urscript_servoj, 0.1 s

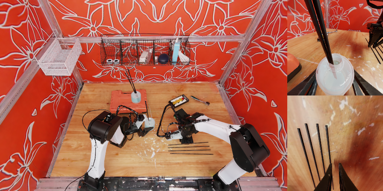R joints 31 94 56 -49 -1 -61, 236 -159 28, 3 3 -100, 100 4 3, 16. L joints -24 124 34 76 43 10, 345 35 40, 41 -90 -18, -91 -41 1, 68. Camera -130 69 877, 65 0 -76, 0 -100 0
servoj([0.5433, 1.6401, 0.9720, -0.8541, -0.0138, -1.0608]) # right
rq_move(211) # right
servoj([-0.4114, 2.1633, 0.5991, 1.3196, 0.7431, 0.1716]) # left
rq_move(69) # left

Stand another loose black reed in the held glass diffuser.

servoj([0.5476, 1.6490, 0.9653, -0.8908, -0.0049, -1.0734]) # right
rq_move(92) # left
